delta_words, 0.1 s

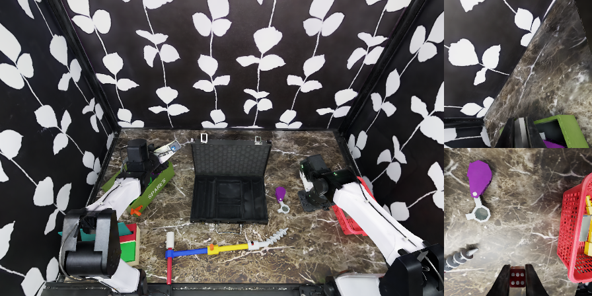R 317 751 376, 15 96 25, 97 -19 13, 15. L -217 714 575, 22 47 86, 54 68 -51, 13. Camera 893, 1 77 64, 100 -1 0

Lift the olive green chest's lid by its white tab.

R right 34 up 5 near 15 tipnear 3 ccw 4 tipleft 3 close 15 L left 26 up 39 away 11 tipnear 1 ccw 3 tipright 8 close 1
